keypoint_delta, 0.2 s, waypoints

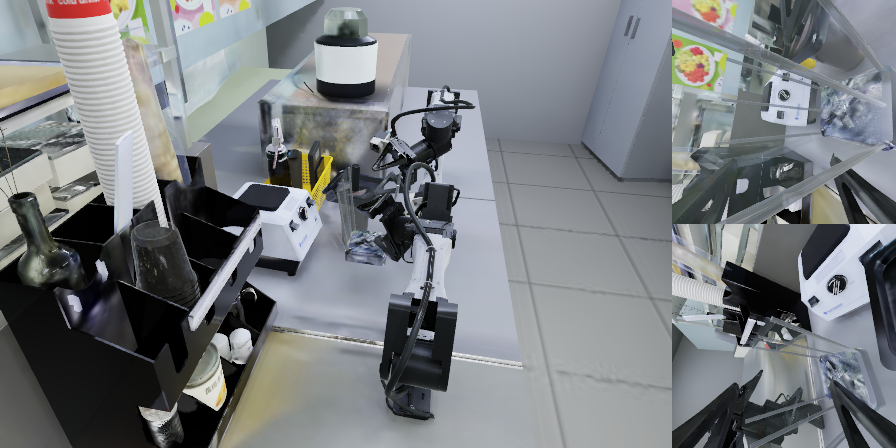R 98 498 980, -85 35 -40, 14 87 46, 92. L 75 552 865, -65 31 70, 43 90 0, 91. Camera 777, 0 54 84, 100 0 0

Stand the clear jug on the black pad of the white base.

R475446496520478478500487464 L480435533535509510522506527
